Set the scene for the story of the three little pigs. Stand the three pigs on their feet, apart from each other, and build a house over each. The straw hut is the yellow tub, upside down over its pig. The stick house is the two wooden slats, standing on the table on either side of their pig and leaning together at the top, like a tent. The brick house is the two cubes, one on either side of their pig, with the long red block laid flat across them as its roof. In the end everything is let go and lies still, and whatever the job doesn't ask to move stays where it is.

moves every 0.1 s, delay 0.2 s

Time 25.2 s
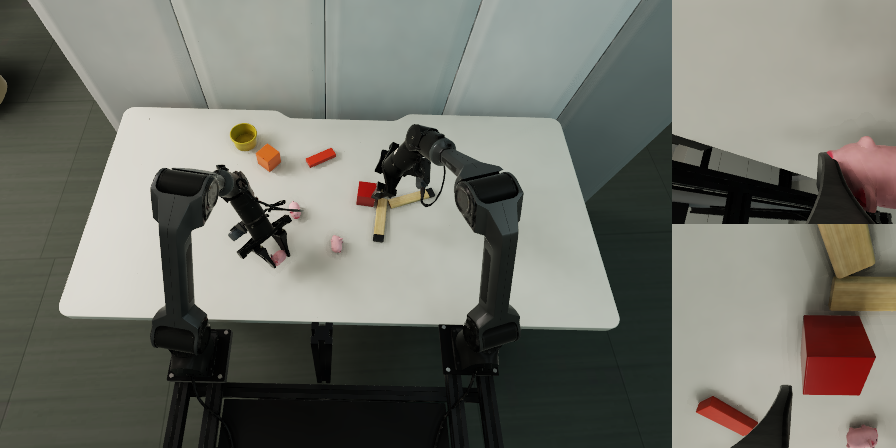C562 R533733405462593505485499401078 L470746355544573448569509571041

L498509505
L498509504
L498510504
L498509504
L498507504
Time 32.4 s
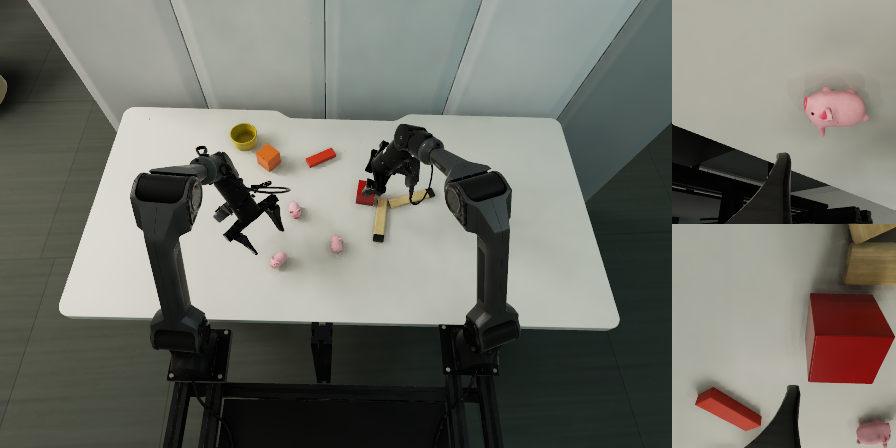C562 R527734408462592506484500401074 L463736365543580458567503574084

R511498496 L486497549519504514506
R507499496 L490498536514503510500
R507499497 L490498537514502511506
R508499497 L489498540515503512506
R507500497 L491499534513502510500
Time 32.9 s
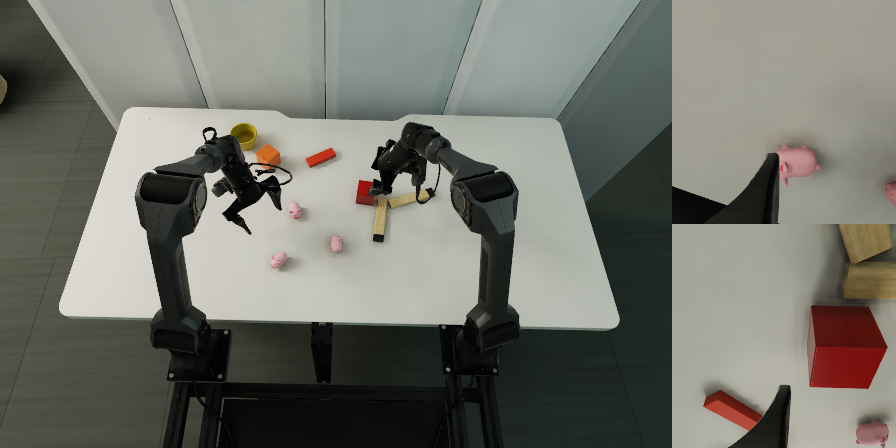C562 R531733408462592507484500401080 L459735379528592473571499571095

R506500497 L490500537514503511500
R504501497 L489500540515503512500
R503501497 L492500534513502509500
R502501497 L490500538514503510500
R502501497 L488499542515503511500
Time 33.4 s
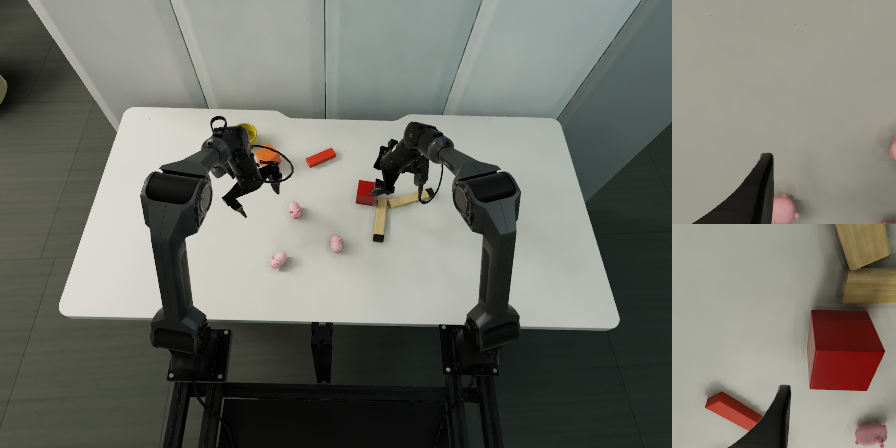C562 R532732408462592506484500401080 L455734393512599491575497566099

R502500498 L492500535513503509500
L490499538514503511500
L489498542516504512500
L492498536513503510500
L491497539514504510500
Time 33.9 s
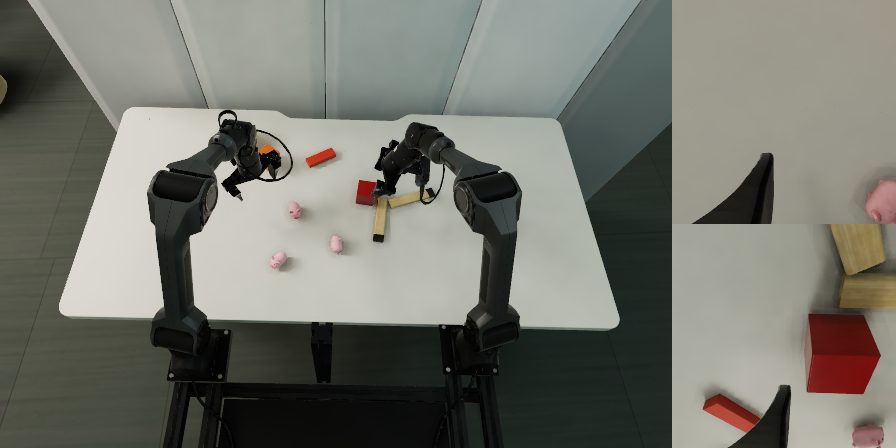C562 R533733407463593506485500401080 L451733406499600507578497563099

L490497542516504511500
L492498536513503509500
L491497539515503510500
L491496543516504511500
L493496536513504509500
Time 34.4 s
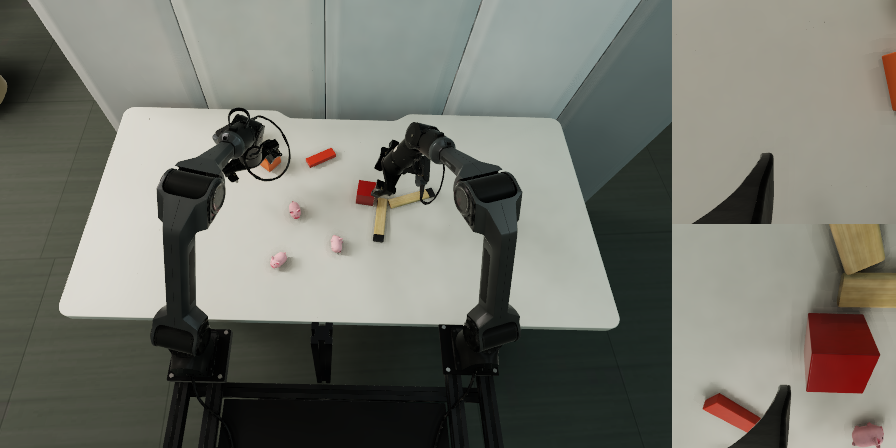C562 R533733407462592506485500401080 L447733418486596524581497559099

L493495538514504510500
L493495538515504510500
L494495535514504509500
L496495533512504508500
L497495530511504506500
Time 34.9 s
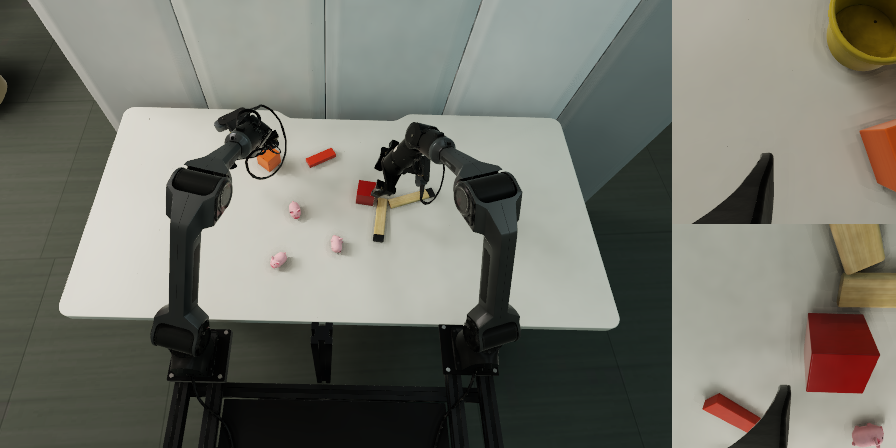C562 R533733407462592506485500401080 L444732431474588541584499555099

L498495527510504506500
L499496523509503505500
L500497519507503503500
L502497516506503502500
L502497516506503502500
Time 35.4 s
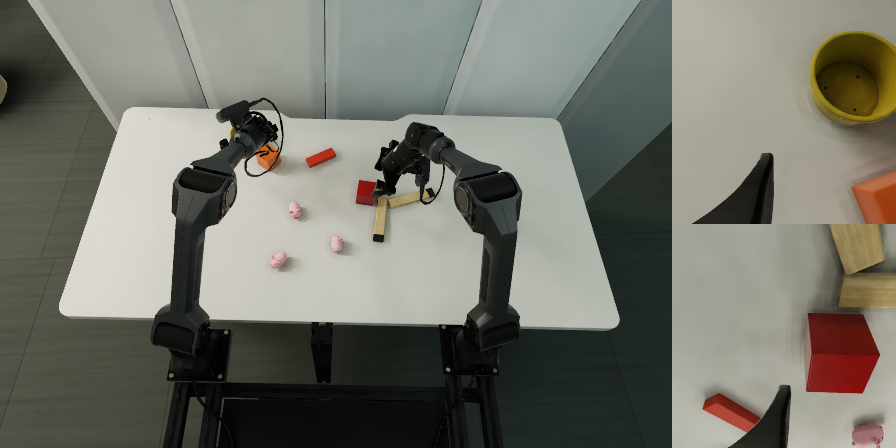C562 R533733407462592506485500401080 L441731439468581550585501552099

L501497516506503503500
L501497516506503503500
L502497516506503503500
L502497513505502501500
L503498510504502500500
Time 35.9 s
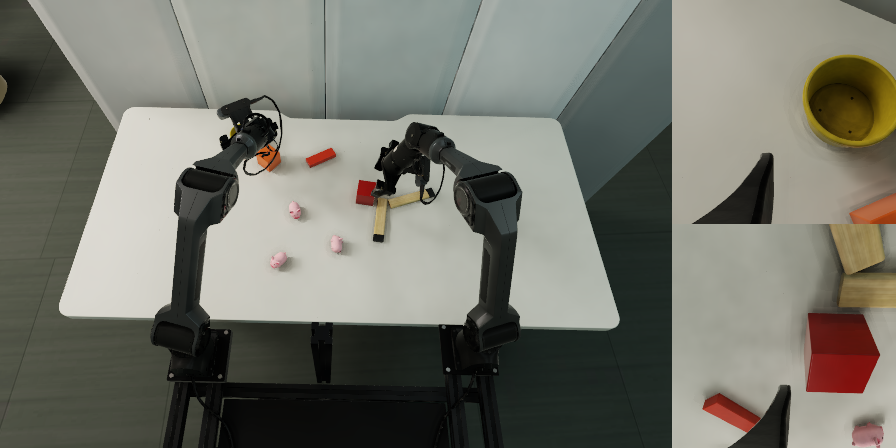C562 R533733407462592506485500401080 L441731443467577554586501551099

L504498507503502500500
L504498507
L504499506
L504499506
L503499505
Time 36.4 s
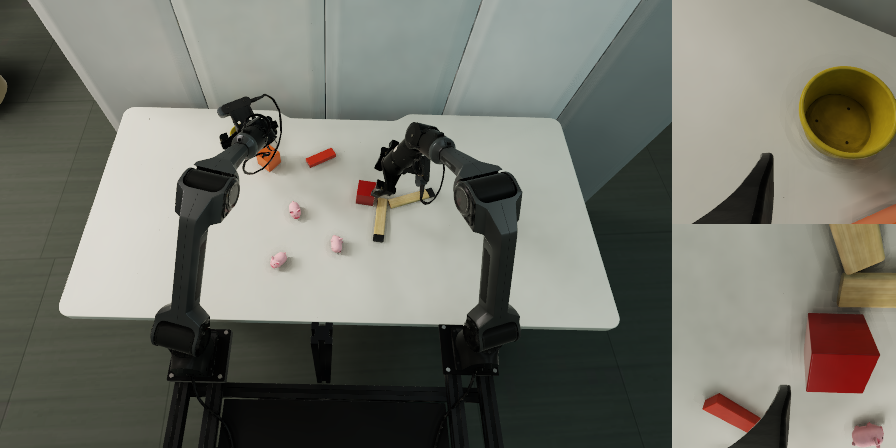C562 R533733407462592506485500401080 L441731444466575556586501550099

L502499503
hold
hold
hold
hold
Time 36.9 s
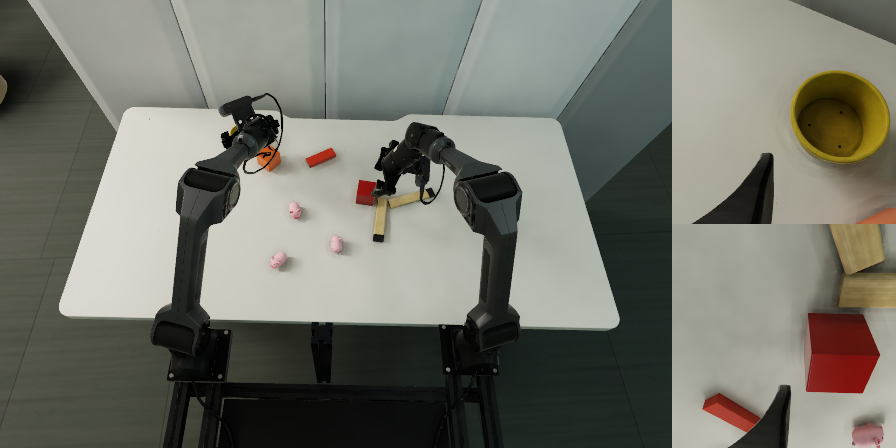C562 R533733407462592506485500401080 L442730445467575558587500549099

R496509501
R492518502
R488527503500501500500
R485536503
R484535503
R486532503
R489525503
